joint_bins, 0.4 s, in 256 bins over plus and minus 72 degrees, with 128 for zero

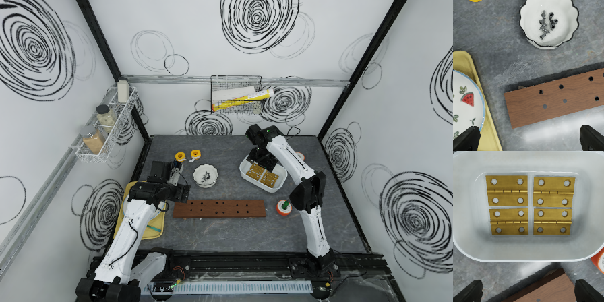R joints 28 130 136 -91 8 62, 402 -110 160, 14 -9 -99, -55 -83 0, 83. L joints -8 60 61 -61 3 5, 249 262 200, 49 -12 -86, -22 -98 1, 89. Camera -122 74 900, 64 -2 -77, 0 -100 2

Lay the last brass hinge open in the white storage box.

128 128 127 129 128 128 233 128 128 128 128 128 128 255
